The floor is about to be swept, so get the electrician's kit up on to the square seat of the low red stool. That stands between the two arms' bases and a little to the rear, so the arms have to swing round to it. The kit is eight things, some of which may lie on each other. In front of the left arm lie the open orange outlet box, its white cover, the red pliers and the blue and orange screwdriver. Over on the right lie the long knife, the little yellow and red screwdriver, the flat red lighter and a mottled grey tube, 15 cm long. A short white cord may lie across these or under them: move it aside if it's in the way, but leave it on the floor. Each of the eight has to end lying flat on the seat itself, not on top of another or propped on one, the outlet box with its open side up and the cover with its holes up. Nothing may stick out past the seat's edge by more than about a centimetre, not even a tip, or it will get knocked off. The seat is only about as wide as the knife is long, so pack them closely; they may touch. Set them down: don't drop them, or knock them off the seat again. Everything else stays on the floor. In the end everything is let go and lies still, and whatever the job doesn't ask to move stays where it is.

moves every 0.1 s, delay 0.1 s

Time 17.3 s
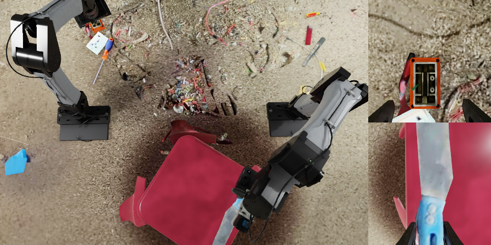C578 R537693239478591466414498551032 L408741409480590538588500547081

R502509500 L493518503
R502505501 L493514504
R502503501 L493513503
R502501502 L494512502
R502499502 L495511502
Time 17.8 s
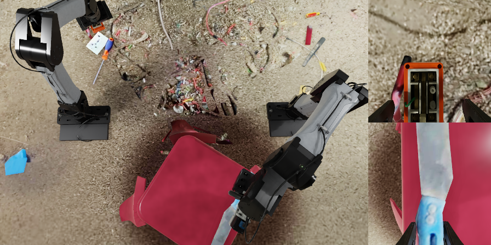C578 R537698238480592467413499550032 L407748411480591537588501547081

R503496503 L495507501
R503495503 L495507501
R503495503 L495507502
R502495503 L495509502
R503494503 L494508500
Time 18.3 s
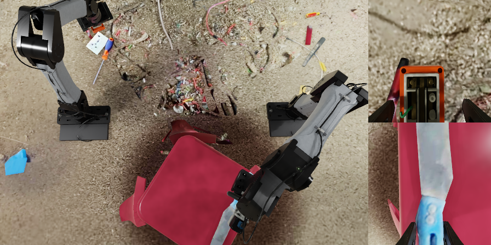C578 R536701238480593468413499550032 L407751412480591537588501547081

R503492503 L495505500
R503491503 L495502500
R503491503 L496501501
R503491503 L496501501
R503491503 L496501501
R503491503 L496500501
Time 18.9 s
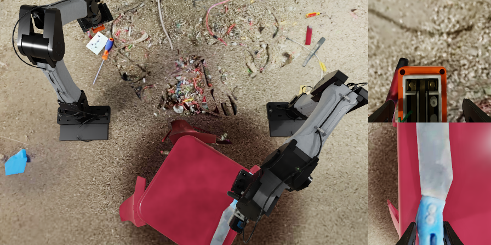C578 R536701238480593468413499550032 L406753412480591537589501547081

R502492503 L496500501
R502495502 L497500501
L498500501
L497500501
L498500501
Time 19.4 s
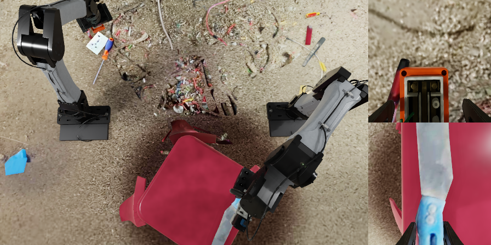C578 R537699239479592466413498550032 L406753412480591536589501546081

hold
hold
hold
L500499501500500500460
L500499501500500500460
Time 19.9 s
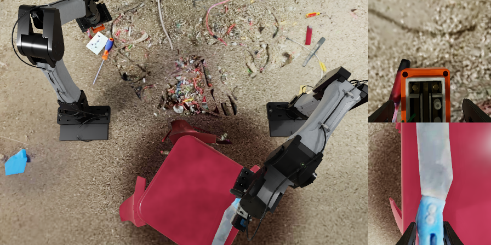C578 R537699239479592466413498550032 L406753412481591536589501546070

L499499501500500500460
L499498501500500500460
L500498501500500500460
L499498501500500500460
L499492501
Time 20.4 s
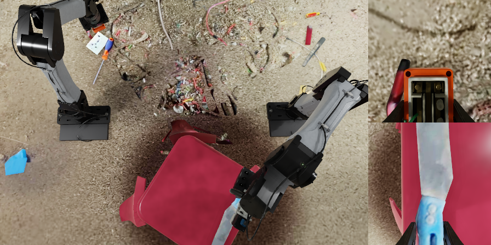C578 R537699239479592466413498550032 L406753412481591536589501546051

L499486501
L499475501
L500463504
L501455507504499499490
L501450511507499499490
L501451516510499499490
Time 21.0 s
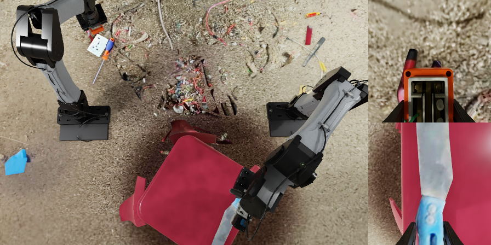C578 R537699239479592466413498550032 L405750408480594528589505545051

L501455515510499499490
L501465511508499499490
L500471510507499499490
L500474510507499499490
L501474510508499499490
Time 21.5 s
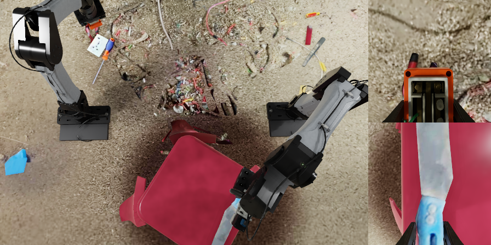C578 R537699239479592466413498550032 L405744410480593530589504545051

L500475510508499499490
L500475509508499499490
L501475509507499499490
L500475509507499499490
L500475510508499499490
L501475510508499499490
L500475509507499499490
L500475509507499499490
L500475510508499499490
L500475510508499499490
L500475509507499499490
L500475509507499499490
L500475510508499499490
L500475510508499499490
L500475509507499499490
L501475509507499499490
L500475510508499499490
L500475510508499499490
L500475509507499499490
L500475509507499499490
L500475510508499499490
R500500500500500500514 L500475510508499499490
R500500500500500500510 L500475509507499499490
R500500500500500500508 L500475509507499499490
L500475510508499499490
L500475510508499499490
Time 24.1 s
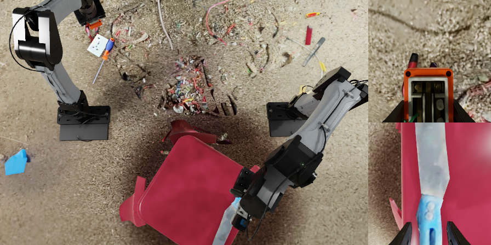C578 R537699239479592466413498550042 L405744410481593530589504545051

L500475509507499499490
R501496502 L502473507507501499490
R502492503 L504471504508502499490
R503485506 L507467499508505499490
R504477508 L510465493507507499490
R504464511498503502500 L514466484505511500490
R504458515498505502500 L517468477503514500490
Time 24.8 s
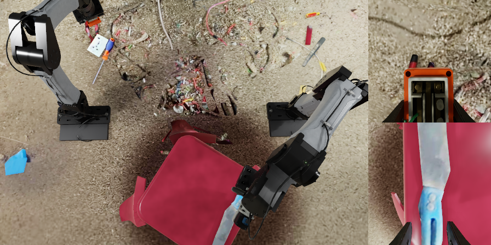C578 R539696241481593468413499550042 L406738409482592534591502542051

R503462524498510502500 L522468474503517500490
R500469531498515502500 L524468474503518499490
R499481539499519502500 L524469473503518499490
R495487545499522502500 L523470472503518499490
R496495549500523501500 L523470471503518499490
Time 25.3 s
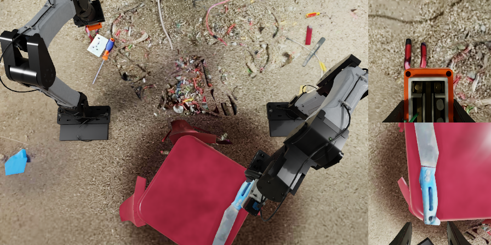C578 R543684250477592468419500558042 L412729399489592537597501525051

R495501550502523500500 L523471471503517499490
R495505548502522499500 L523472471504517499490
R495505548503522499500 L523473471503517499490
R496504549503522500500 L522473470503517499490
R497503549503521500500 L522473471503517499490
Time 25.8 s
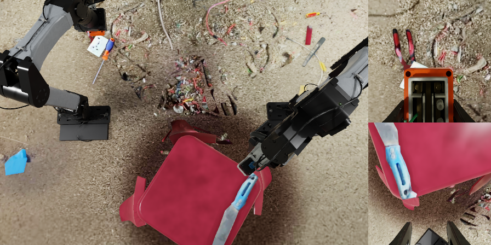C578 R543683267469591472434501575042 L419721388497592538600501506051

R498504551503521499500 L522472471504517498490
R499504550503521499500 L522471472504517498490
R499505550503521498500 L522470472504517498490
R500505549503520498500 L523468473505517497490
R500506549503520498500 L524465475506517496490
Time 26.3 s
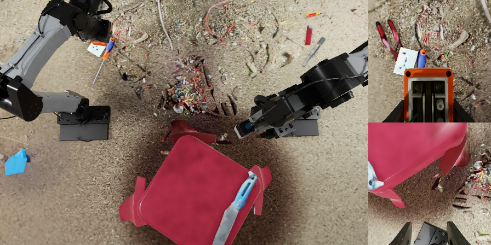C578 R543683287462591481457501590042 L427715374504594535598502482051

R501507548503520498500 L524463475506517496490
R502508548503519498500 L524465473506516496490
R502508548503518497500 L523466473506516496490
R503509548503517497500 L522467472505515495490
R503510546502516497500 L521466472505515495490
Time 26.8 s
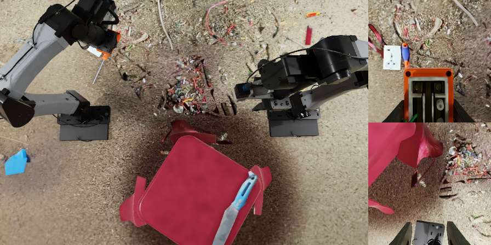C578 R543684306458590493484500599042 L435707363512594533592502461051

R505511545502515497500 L521467472505515495490
R504511543501515497500 L521468471505514495490
R504511542501514497500 L520469470504513495490
R505511542501514498500 L518470471504512494490
R508512541501514498500 L517471472504511494490
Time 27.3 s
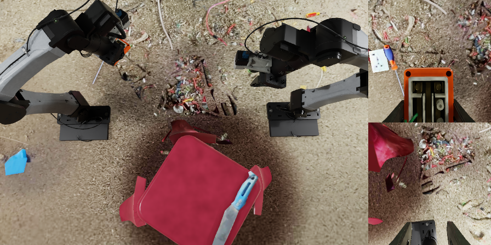C578 R546687325459591505509499600042 L444700350520594529580502440051

R510512540500514498500 L517472471504511495490
R512513539500514498500 L516472470504511495490
R514514538500514498500 L516474471503511495490
R517515537500514498500 L516477471503510496490
R519515536500514499500 L516478471502511496490
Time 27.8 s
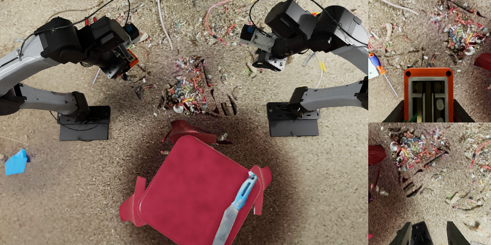C578 R551691342461591515533498594042 L452693337528593525565501424051

R522516534499514499500 L515478470502510496490
R524516532499513498500 L514478470502510496490
R525517530499513498500 L514479470502510495490
R526517529499513499500 L514480470502510495490
R529518527499514499500 L514481470501511496490
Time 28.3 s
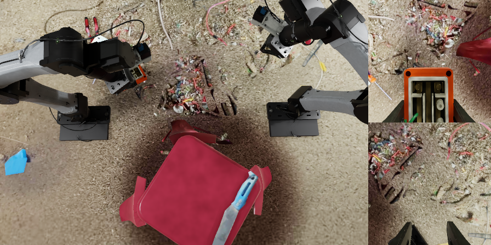C578 R561697356466591524554498584042 L459689323532593519548501412051

R530518525499514499500 L514482469501511496490
R532519523499514499500 L514483469501511496490
R533519522498514499500 L513483468501511495490
R533520520498514499500 L513483468501511495490
R533520519498514499500 L514484468500512495490
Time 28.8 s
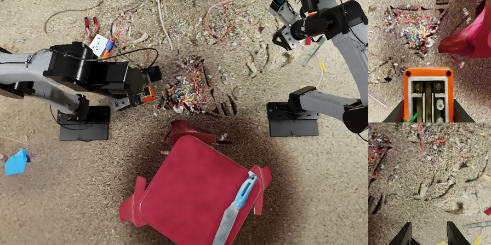C578 R574704367472591532573498569042 L465686309536593512530501404051

R534521518498514499500 L514485468500512496490
R534520518498514500500 L514486467500512496490
R534521517498514500500 L514487465500513496490
R534522517498515500500 L514487465500514496490
R534524517497515500500 L515487465499515495490
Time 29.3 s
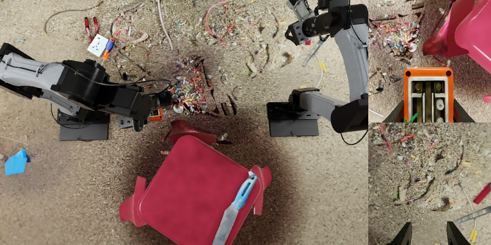C578 R587710375480590538585497552042 L471685297537593506514501401051

R535525517496515500500 L515487464499516495490
R535526516495515500500 L515487463498517495490
R535526515496516501500 L515487461498517496490
R535527515496516501500 L514488461498517496490
R535527514496517501500 L513488460498517496490
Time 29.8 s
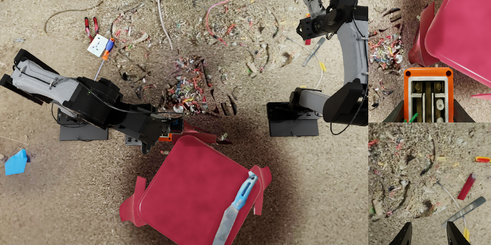C578 R602718384490589543595496530042 L479685282538593499493501400051

R535528514495518501500 L513488460498517496490
R536528514495519502500 L514487460498517496490
R538529513495520501500 L513489460498518496490
R538531512495521501500 L512490461498518497490
R533533510495520501500 L510493464498518497490
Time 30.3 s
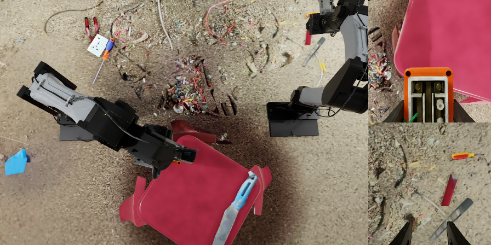C578 R615726392497589546599498511042 L487685268538592491473501404051

R528534507494519501500 L508495468498517498490
R523531504494516502500 L505496473498514498490
R518528502495514501500 L504496478497512497490
R515525500495512501500 L502496481497510497490
R512524498495511501500 L501496484497509497490
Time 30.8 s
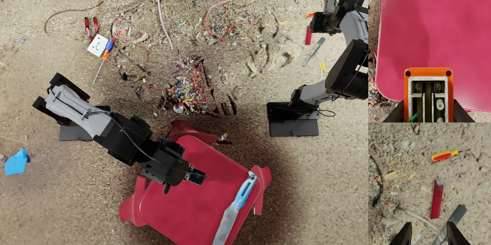C578 R623735397504589546600499494042 L492688259536592485459501409051

R511522498495510500500 L500499486498508498490
R510519497495508500500 L499499487499507499490
R508518496495507500500 L498501489499506499490
R508517497496506500500 L498503489499505499490
R507516496495506500500 L497500490499505499490
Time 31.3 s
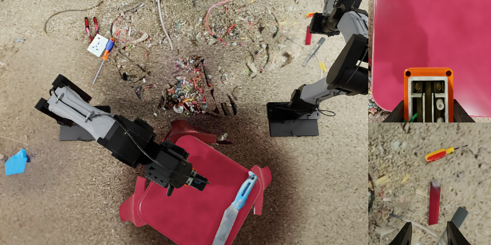C578 R624739398506589545599499488042 L494689257536591482453501412051

R507517496495506500500 L495500491499505500490
R507518497495506500500 L496500490499505500490
R507516496495505500500 L496500491499504500490
R506514495495505500500 L496500491499503500490
R506512495496504500500 L496498492498503499490
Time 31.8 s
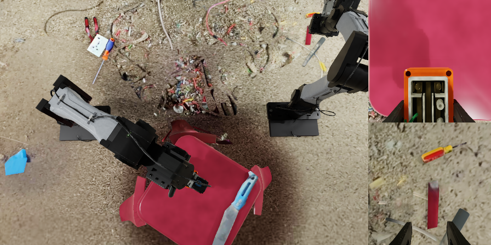C578 R625741399507589544599499485042 L495690256536591481451501413051

R506511495496504500500 L496498492498503499490
R505511495496504500500 L494497493
R505511495496504500500 L494495494
R506511495496503500500 L494494494
R506510496496503500500 L494493494
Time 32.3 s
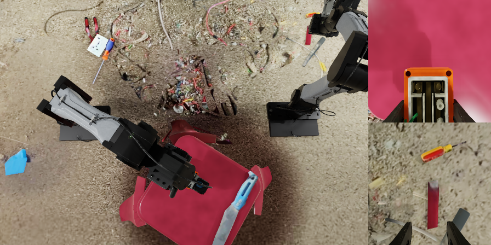C578 R625742399507589544599500485042 L495691256535592481450501413051

R505510496496503500500 L494492494
R505510496496503500500 L494492494
R506510496496503500500 L494492494
R506510496496503500500 L494492494
R505510496496503500500 L494492494
R505510496496503500500 L494492494
R506510496496503500500 L495493495
R506510496496503500500 L496493497
R505510496496503500500 L497493499
R505510496496503500500 L498493500
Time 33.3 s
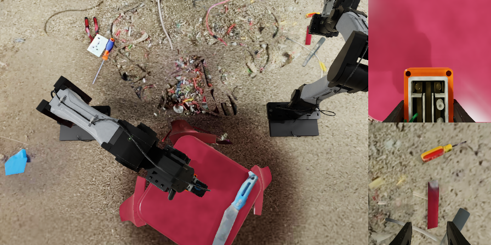C578 R625742399507589544599500485042 L494691254535592480449500414051

R505510496496503500500 L498493500
R506510496496503500500 L498493500
R506510496496503500500 L498493500
R505508497497503500500 L498493500
R504506497497503499500 L498493500
R504506497497503499500 L498493500
R505506497497503499500 L498494501
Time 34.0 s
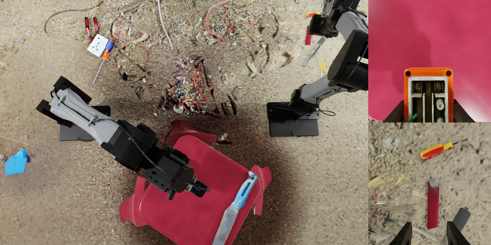C578 R625743398507590543599500484042 L494691254535592480449500414051

R505506497497502500500 L499495501
R505506497498502500500 L500497500
R504506498498502500500 L500499500
R503506498498502500500
R503511499497502500500 L499502500
R503517500497502500500 L498506500
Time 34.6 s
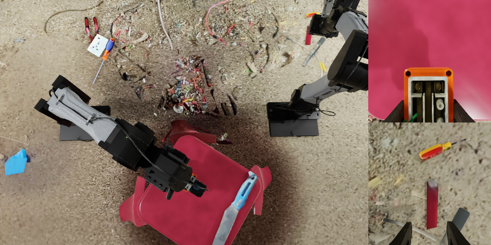C578 R625743399508590543599499484042 L494690254536591479448500414051

R504525501497502500500 L496511501
R503529501496502500500 L496513501501501501490
R502526499496502500500 L496512501
R502523499496502500500 L497510501
R502519499497502500500 L498508501
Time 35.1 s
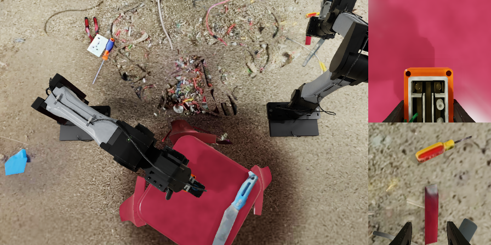C578 R626750401508590543599499483042 L493694254536591479448500415051

R502518499497502500500 L498506502
R501517498497502500500 L498506502
R501515498497502500500 L499505502
R501515498496502500500 L499505501
R501516498496501500500 L499506501
